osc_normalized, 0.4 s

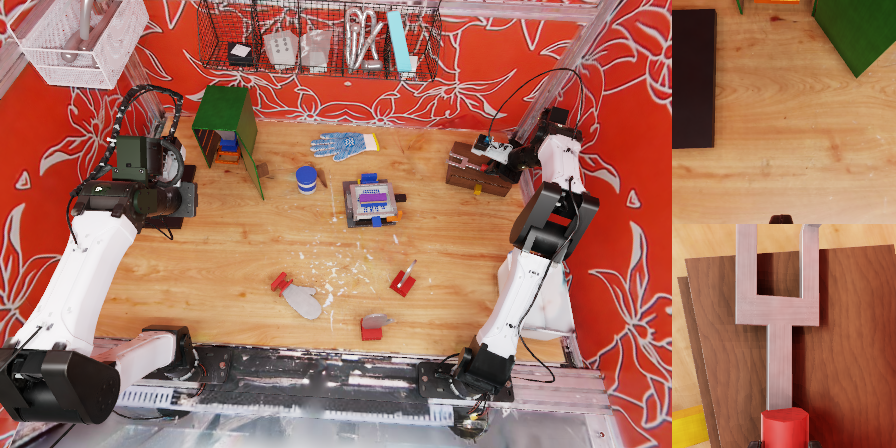R 544 -419 81, 41 31 -86, 88 -36 30, 21. L 295 310 217, 58 1 -82, 2 -100 0, 0. Camera -118 -13 857, 50 1 -86, 6 -100 2

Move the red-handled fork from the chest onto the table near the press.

[0.002, 0.003, -0.002, -0.007, 0.003, 0.000, 0.69, 0.000, 0.000, 0.000, 0.000, 0.000, 0.000, 1.00]
